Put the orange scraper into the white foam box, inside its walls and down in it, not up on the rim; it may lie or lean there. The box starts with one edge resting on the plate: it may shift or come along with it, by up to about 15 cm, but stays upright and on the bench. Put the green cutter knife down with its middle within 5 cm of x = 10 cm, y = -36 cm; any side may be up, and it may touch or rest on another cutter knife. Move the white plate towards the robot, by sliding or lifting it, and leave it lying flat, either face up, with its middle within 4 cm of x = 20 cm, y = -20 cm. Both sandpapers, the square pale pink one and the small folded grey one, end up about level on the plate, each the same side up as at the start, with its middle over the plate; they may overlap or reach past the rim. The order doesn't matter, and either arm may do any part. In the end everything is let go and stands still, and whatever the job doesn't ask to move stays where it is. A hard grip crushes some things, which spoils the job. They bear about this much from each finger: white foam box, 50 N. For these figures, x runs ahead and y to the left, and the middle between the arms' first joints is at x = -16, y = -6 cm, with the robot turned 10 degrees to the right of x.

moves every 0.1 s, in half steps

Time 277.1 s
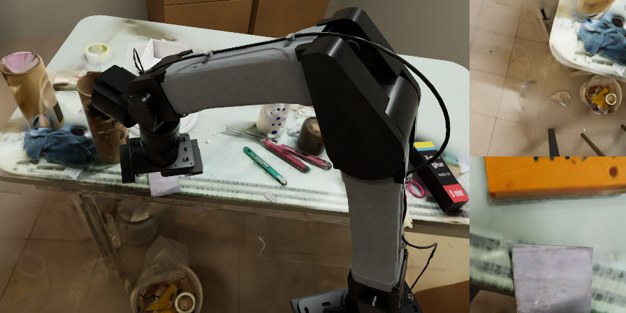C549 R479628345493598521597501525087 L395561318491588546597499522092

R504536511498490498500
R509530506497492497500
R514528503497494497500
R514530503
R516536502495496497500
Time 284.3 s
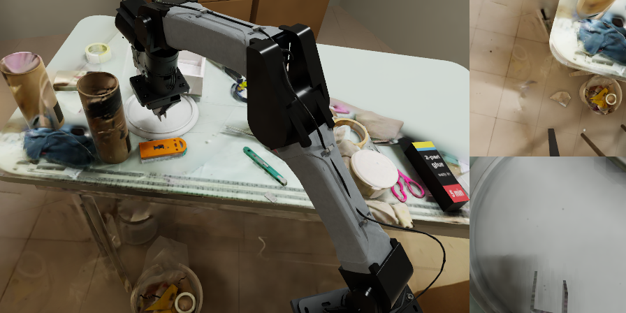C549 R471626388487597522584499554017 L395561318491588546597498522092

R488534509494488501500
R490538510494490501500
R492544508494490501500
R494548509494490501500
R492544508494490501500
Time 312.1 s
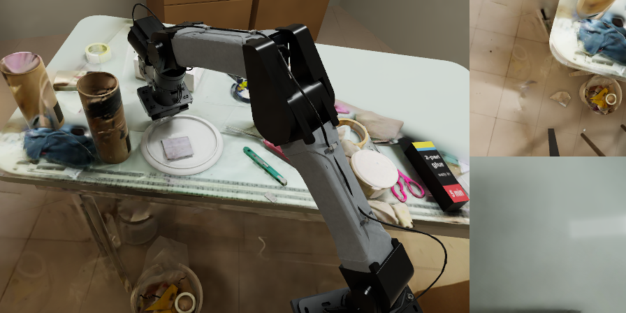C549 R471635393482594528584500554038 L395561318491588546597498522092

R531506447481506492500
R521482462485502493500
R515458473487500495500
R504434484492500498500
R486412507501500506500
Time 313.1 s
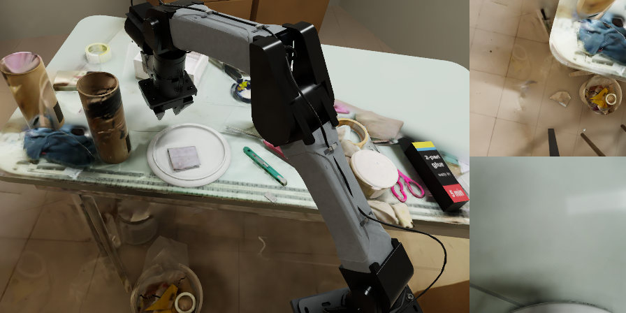C549 R476628387491598519585498552038 L395561318491588546597498522092

R491472504502498509500
R491472504502498509500
R493472505503500507500
R495474505503500505500
R497478503
R502486502
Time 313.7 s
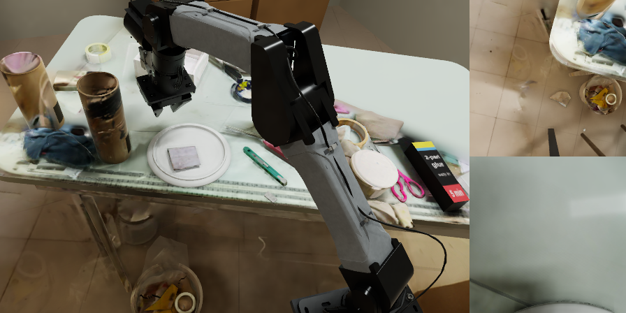C549 R474626388488597520585500552038 L395561318491588546597498522092

R502488502
R502488502
R500488502
R500490502
R500492502
R500492502
R500492502
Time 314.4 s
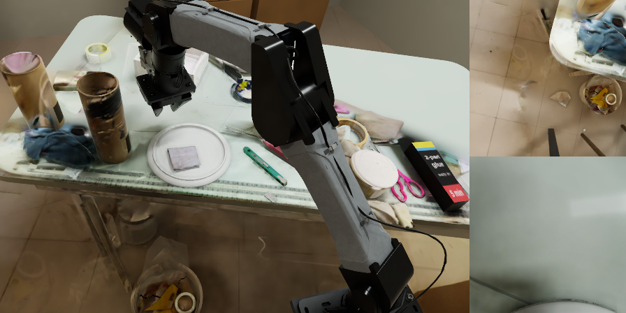C549 R474626388488597520585500552038 L395561318491588546597498522092

R500494500
R500494500
hold
hold
R500504498
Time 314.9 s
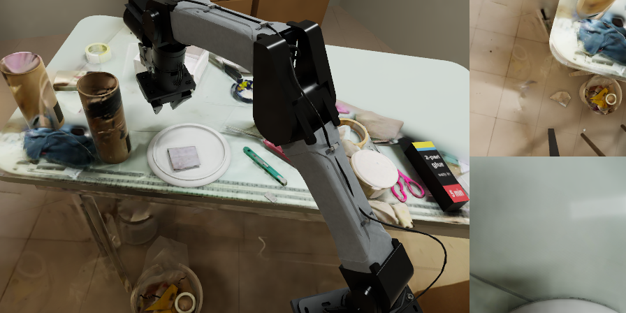C549 R474624388487597520585500552038 L395561318491588546597498522092

R502506498
R502506498
R515500489
R525496479498498498500
R545488463497496497500
R557486456497494497500
R564490453495492495500
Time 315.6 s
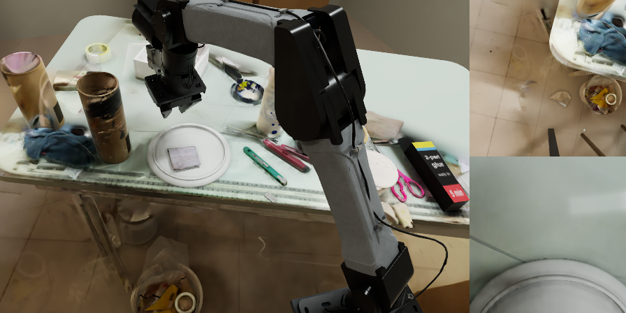C549 R481620381488597519585500553038 L395561318491588546597498522092

R570500454494492492500
R574514453494490492500
R575522450492490492500
R556522464494490492500
R553522465493490494500
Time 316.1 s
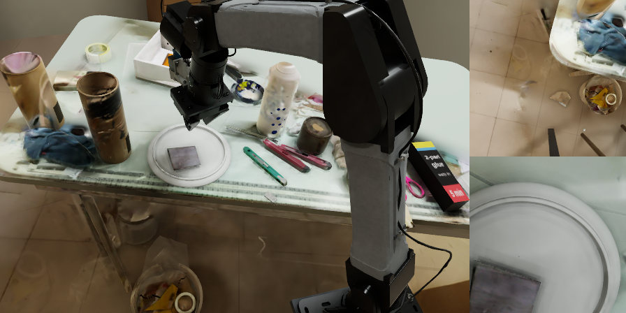C549 R493619373490598516583499556038 L395561318491588546597498522092

R558528460491490494500
R573532449490490491500
R554526463493490494500
R552524461493490494500
R557526456491490494500
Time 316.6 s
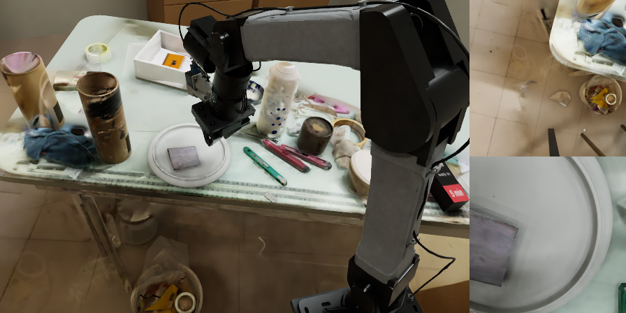C549 R505621364493599512580499560038 L395561318491588546597498522092

R572530445490488491500
R555526459493490494500
R553524459493490494500
R558524452491490494500
R573526443490490491500
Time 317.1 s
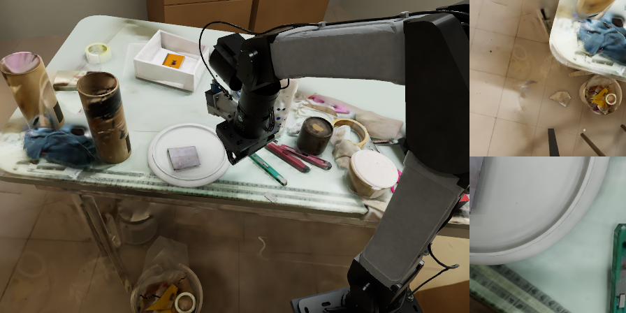C549 R517623355495600508577498564038 L395561318491588546597498522092

R553524457491490494500
R548524460491490494500
R546524459489490493500
R551524458489492493500
R543522463491492494500
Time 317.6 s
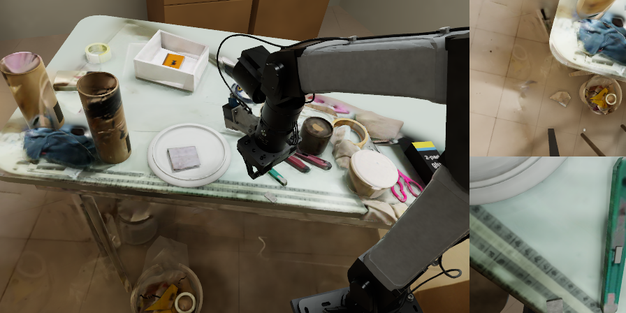C549 R526624348497600507574498567038 L395561318491588546597498522092

R537522465489492493500
R531522470489494493500
R527522473491494496500
R527522473489496495500
R525522473489496495500
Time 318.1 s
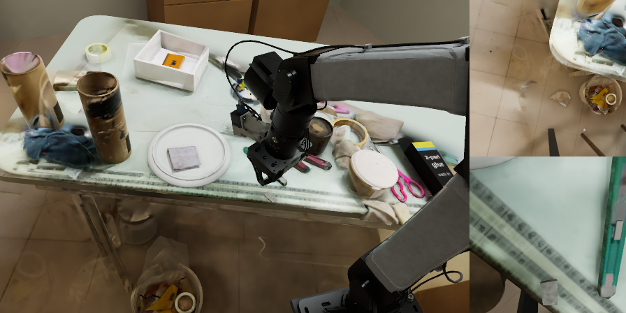C549 R530624345497600506573498568038 L395561318491588546597498522092

R524522475489496495500
R525522471489496493500
R524520475491496494500
R519520478491496496500
R517520481491496496500
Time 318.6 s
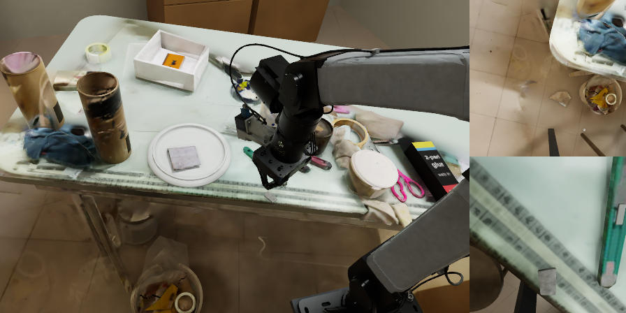C549 R532624344497600505572498569038 L395561318491588546597498522092

R514520483491498496500
R512520484491498496500
R512520484491498496500
R510520484491498496500
R507516485493498496500
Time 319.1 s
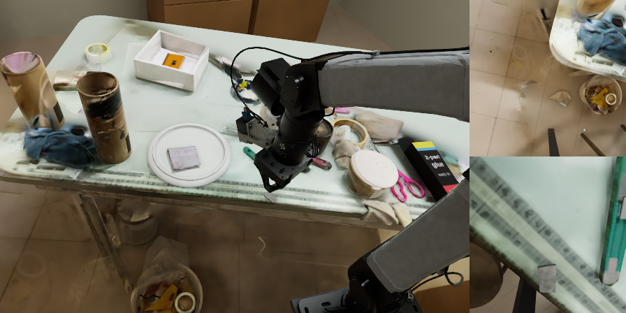C549 R533625342498600503571499570038 L395561318491588546597498522092

R506514491495500497500
R504510493495500497500
R503508497
R500506498
hold
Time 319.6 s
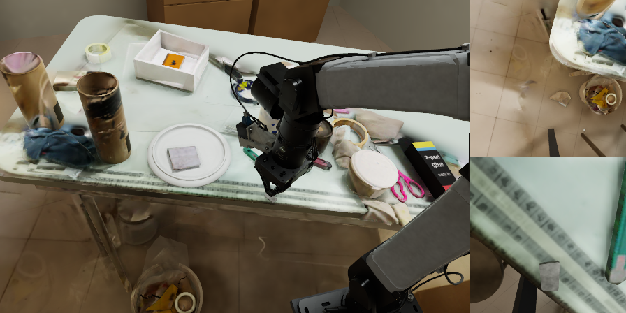C549 R534627341500600501571500570038 L395561318491588546597498522092

hold
hold
hold
R499508504
R497516505
R499526506500502500492
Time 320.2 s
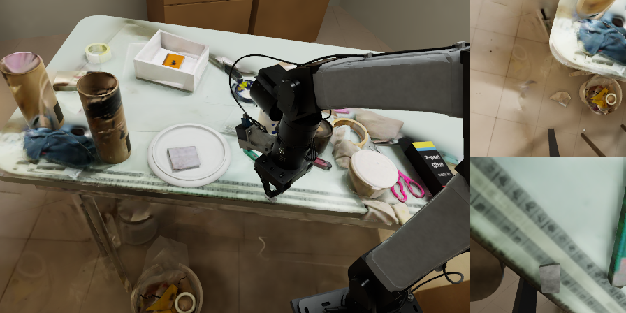C549 R534628341500600500571500570036 L395561318491588546597498522092

R499530506502502500492
R501530504
R502520502
R502516502
R499516504
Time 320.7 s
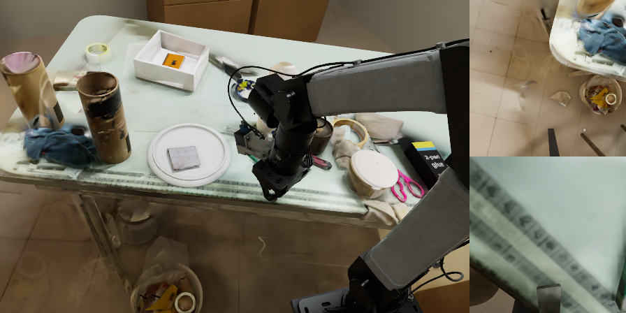C549 R534633342500600500571500570031 L395561318491588546597498522092

R499520504500502500500
R502516502
R502514502
R499514504
R500512502
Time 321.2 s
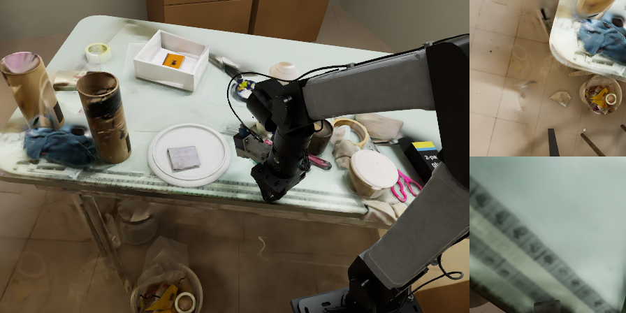C549 R534635342500600500571500570031 L395561318491588546597498522092

R500510500
R500506502
R499504504
hold
hold
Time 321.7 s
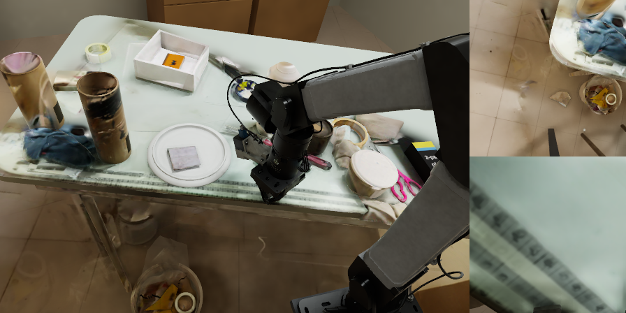C549 R534636342500600500571500570031 L395561318491588546597498522092

hold
hold
R500502500502502500495
R500502500502502500495
R502502500502502500494
R502502498500502498494
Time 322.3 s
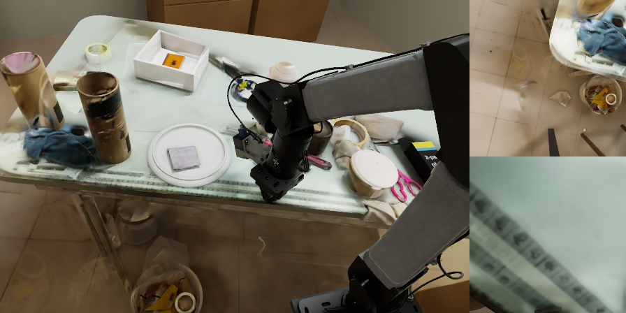C549 R533636342499600500572501570024 L395561318491588546597498522092

R504502499500502498494
R504502499500502498494
R504502499500502498494
R504502499500502498494
R505502497500502498494
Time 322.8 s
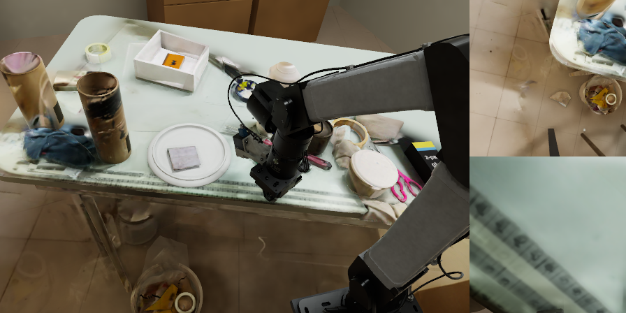C549 R533636343499600501572501569014 L395561318491588546597498522092

R505502497498500498495
R505502497498500498495
R505502497498500498495
R503502497498500498495
R505496497498500498507
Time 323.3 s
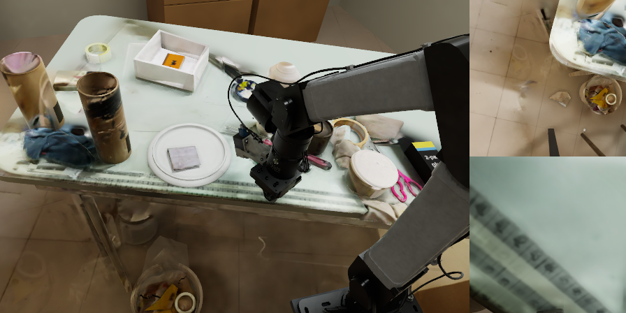C549 R533636343499600501572501569013 L395561318491588546597498522092

R505490497
R503468497
R502446498
R496426509
R485408529515500507500
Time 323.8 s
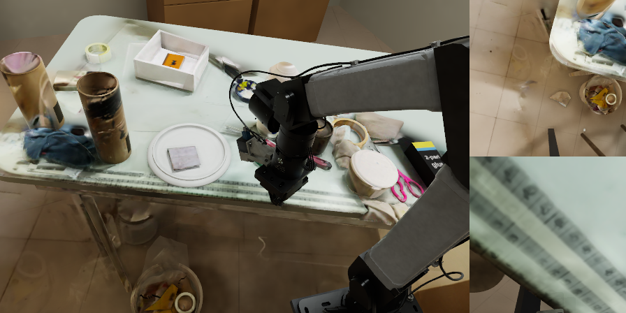C549 R536633338503600494572502569013 L395561318491588546597498522092

R482426533517500508500
R486450525515500507500
R489468520509500504500
R492470517509500504500
R492470519509500504500
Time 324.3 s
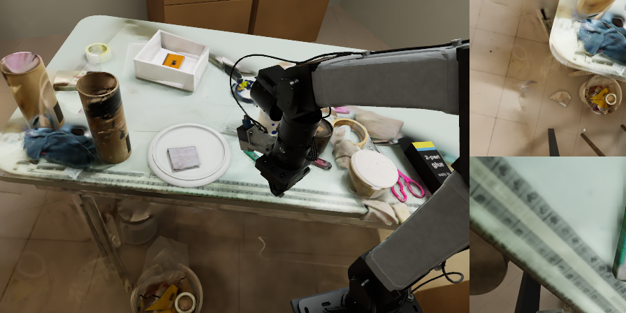C549 R535627340501600497572502569013 L395561318491588546597498522092

R492470519509500504500
R492474517509500504500
R495484511506500501500
R499494504
hold
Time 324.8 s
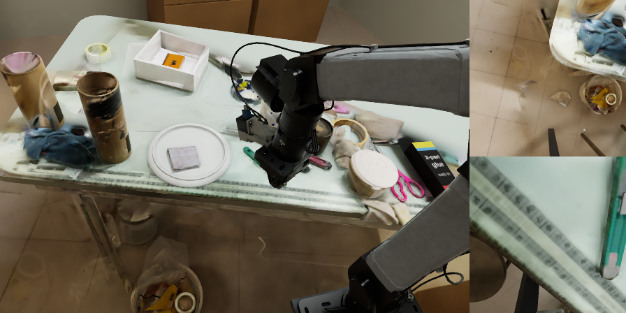C549 R533624342499600500572500569013 L395561318491588546597498522092

hold
hold
hold
hold
R488502509
R476502517
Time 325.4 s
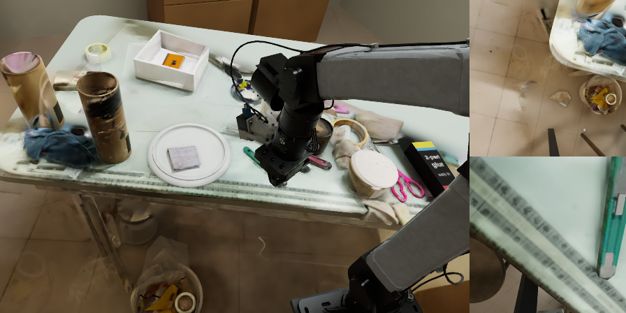C549 R533624343499600501572500569013 L395561318491588546597498522092

R456506533
R442516540
R443518534
R442516536
R438514539
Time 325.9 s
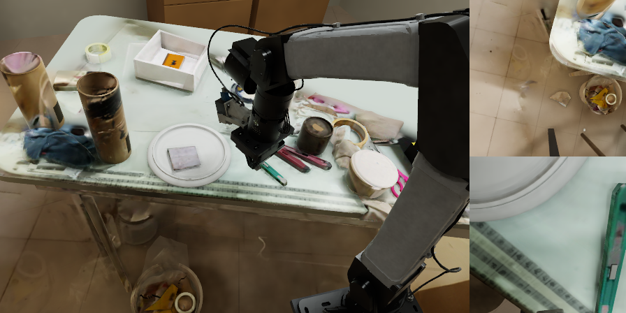C549 R523623352499600502572499569013 L395561318491588546597498522092

R435516542
R435520541
R433522540
R435524541
R458524523
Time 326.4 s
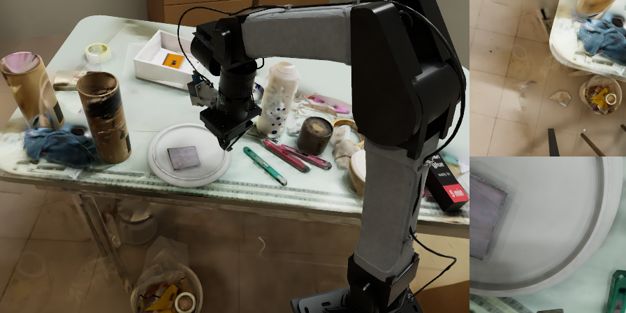C549 R508623364498600503573500569013 L395561318491588546597498522092

R467530517
R470536514
R466540515
R471540510495498497500
R476536507495500497500
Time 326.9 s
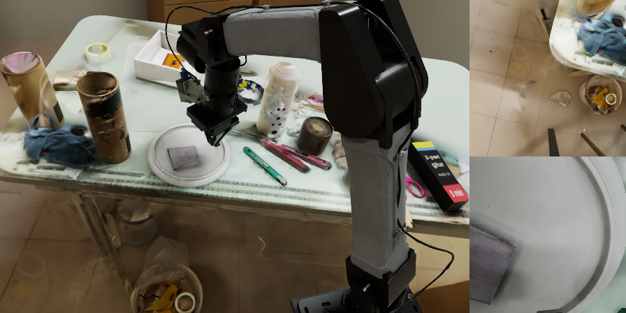C549 R502626368498600503573500568013 L395561318491588546597498522092

R481530504
R485532501495498497500
R488536497495498497500
R488538497495498497500
R486540497495498497500
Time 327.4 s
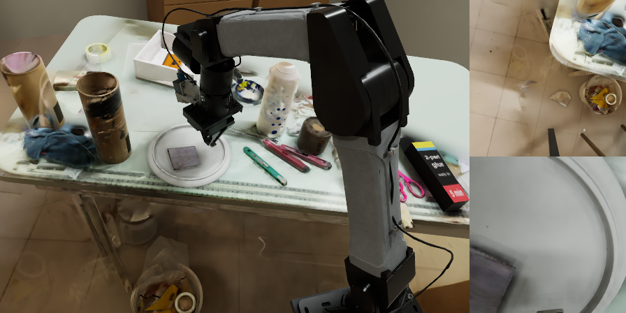C549 R501628370499600502573500568013 L395561318491588546597498522092

R486536499495498497500
R488532497494498499518
R490528498496498499518
R491526494496498499510
R491524494
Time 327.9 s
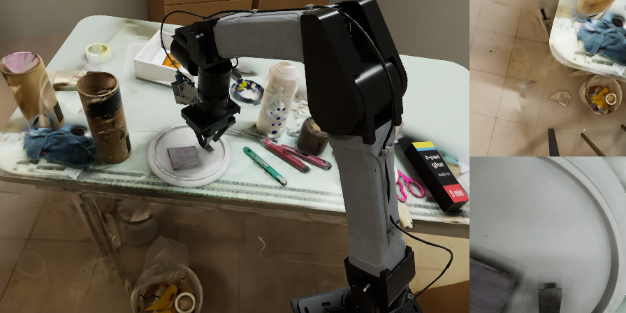C549 R500629370499600502573500568030 L395561318491588546597498522092

R491524494
R491526494
R493522494
R495514495
R498506498
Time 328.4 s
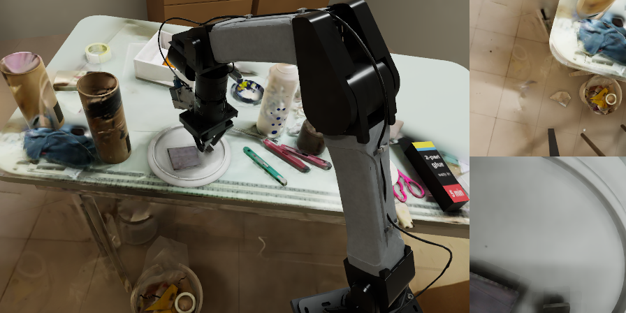C549 R499632370500600500573500568030 L395561318491588546597498522092

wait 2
R500484498
R501464496
R502422492500500500522
R503386486502500502522
R501360486505500505538
